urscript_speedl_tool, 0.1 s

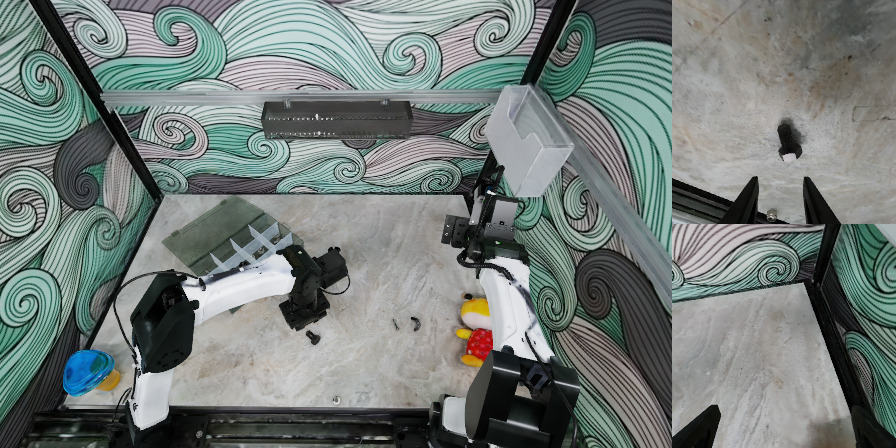R 320 621 506, 16 64 76, 98 0 -21, 92. L -80 780 341, -3 100 -2, 85 3 52, 32. Camera 866, -1 76 64, 100 1 0

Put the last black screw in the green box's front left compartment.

speedl(in_tool([0.000, 0.000, 0.000, 0.00, 0.00, 0.00]), a=5) # right
rq_move(0) # right
speedl(in_tool([0.002, 0.007, 0.054, -0.04, 0.02, -0.02]), a=5) # left
rq_move(170) # left
